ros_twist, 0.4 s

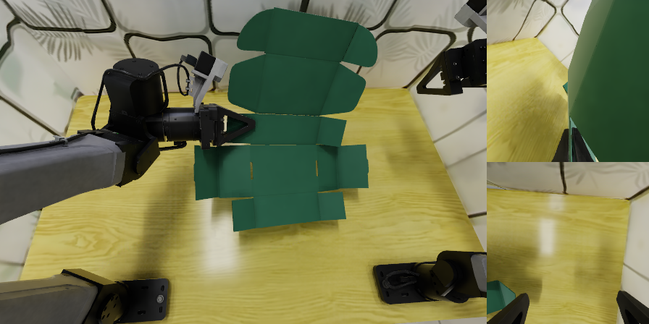R 329 -320 226, 38 5 -92, 11 -99 0, 91. L 284 45 182, 10 -98 -17, -71 -19 68, 3. Camera 50 75 521, 42 -5 -91, -6 -100 3

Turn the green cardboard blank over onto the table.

right_twist: {linear: {x: 0.000, y: 0.000, z: 0.000}, angular: {x: 0.00, y: 0.00, z: 0.00}}
right_gripper: {position: 0.092}
left_twist: {linear: {x: 0.002, y: -0.001, z: -0.105}, angular: {x: -0.02, y: 0.89, z: 0.14}}
left_gripper: {position: 0.000}
